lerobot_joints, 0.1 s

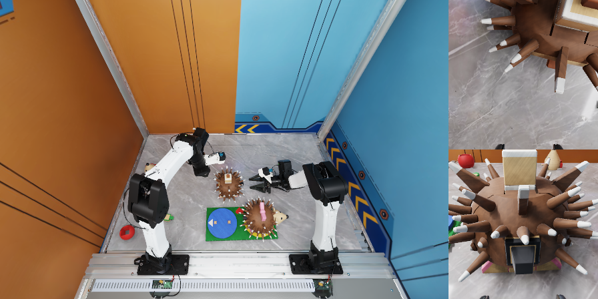R joints 9 123 53 23 -76 -47, 350 -79 55, 0 98 -17, 100 0 1, 44. L joints -20 107 95 -69 8 53, 354 150 153, 10 -19 -98, -96 -28 -5, 34. Camera -124 56 884, 65 0 -76, 0 -100 -1
{"right_j1.pos": 9.1, "right_j2.pos": 123.4, "right_j3.pos": 53.4, "right_j4.pos": 23.2, "right_j5.pos": -76.5, "right_j6.pos": -46.6, "right_grip.pos": 46, "left_j1.pos": -20.1, "left_j2.pos": 106.6, "left_j3.pos": 95.1, "left_j4.pos": -69.4, "left_j5.pos": 8.0, "left_j6.pos": 53.1, "left_grip.pos": 35}

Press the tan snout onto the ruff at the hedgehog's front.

{"right_j1.pos": 9.1, "right_j2.pos": 123.4, "right_j3.pos": 53.4, "right_j4.pos": 23.2, "right_j5.pos": -76.5, "right_j6.pos": -46.6, "right_grip.pos": 46, "left_j1.pos": -14.2, "left_j2.pos": 101.7, "left_j3.pos": 88.2, "left_j4.pos": -64.8, "left_j5.pos": 8.8, "left_j6.pos": 49.7, "left_grip.pos": 41}
